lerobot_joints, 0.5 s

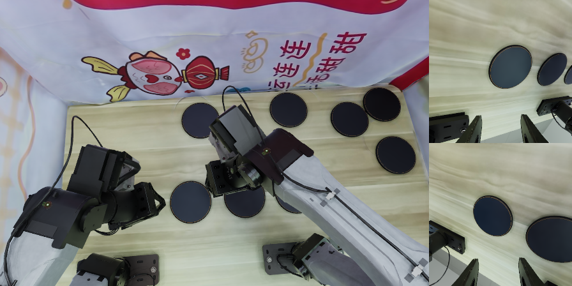R joints 35 80 59 -58 -21 26, 184 -29 124, -7 40 -91, 17 -90 -40, 45. L joints -18 60 45 -67 21 -34, 145 119 118, 1 -39 -92, 25 -89 38, 44. Camera 111 -16 704, 28 -2 -96, -8 -100 0
{"right_j1.pos": 34.6, "right_j2.pos": 80.0, "right_j3.pos": 58.9, "right_j4.pos": -58.5, "right_j5.pos": -21.4, "right_j6.pos": 26.2, "right_grip.pos": 49, "left_j1.pos": -18.3, "left_j2.pos": 59.8, "left_j3.pos": 44.9, "left_j4.pos": -66.7, "left_j5.pos": 21.1, "left_j6.pos": -34.4, "left_grip.pos": 48}

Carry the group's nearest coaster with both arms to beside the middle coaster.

{"right_j1.pos": 31.0, "right_j2.pos": 82.1, "right_j3.pos": 64.1, "right_j4.pos": -64.6, "right_j5.pos": -19.2, "right_j6.pos": 21.4, "right_grip.pos": 49, "left_j1.pos": -14.4, "left_j2.pos": 61.6, "left_j3.pos": 50.7, "left_j4.pos": -72.1, "left_j5.pos": 17.1, "left_j6.pos": -26.9, "left_grip.pos": 48}
